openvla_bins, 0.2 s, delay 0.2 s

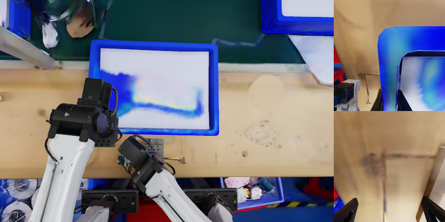R -47 172 689, -1 11 99, 3 -99 11, 94. L -176 63 587, -3 19 98, 1 -98 19, 21. Camera 723, 4 -6 -100

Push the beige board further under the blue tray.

126 132 128 128 125 129 255 128 130 134 134 128 128 0
